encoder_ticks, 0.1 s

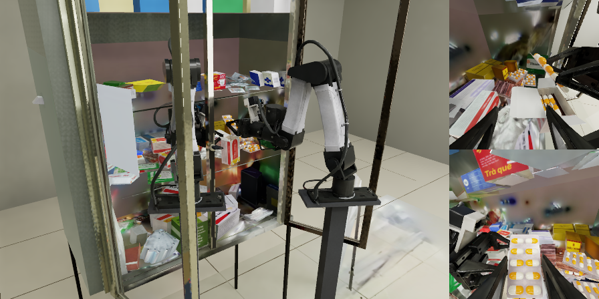R joints 40 108 27 82 -5 9, 326 69 151, 69 72 3, 71 -68 -15, 50. L joints 10 95 16 60 56 16, 330 145 109, 66 -73 -17, -74 -67 -1, 70. Camera -898 190 525, 93 -7 -36, -7 -100 0
2506,3279,2355,2985,1987,2148,50,2159,3124,2232,2729,2689,2227,70

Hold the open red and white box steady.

2481,3301,2376,2988,1951,2165,43,2157,3119,2227,2713,2680,2227,70
